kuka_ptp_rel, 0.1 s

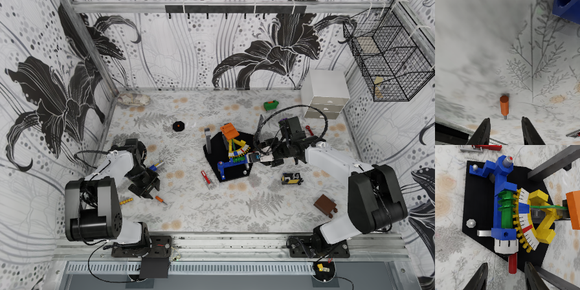R joints 19 90 53 -24 -29 -86, 313 -111 104, 26 60 -76, 85 23 47, 40. L joints 5 85 44 -59 13 -50, 182 288 46, -13 -21 -97, 83 -56 1, 32. Camera -125 39 903, 52 1 -86, 0 -100 -1

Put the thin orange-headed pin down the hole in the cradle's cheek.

R: GRIP(40.0)
L: PTP_REL {A1 -0.37, A2 0.21, A3 -0.83, A4 1.23, A5 0.07, A6 -0.42}
L: GRIP(31.5)
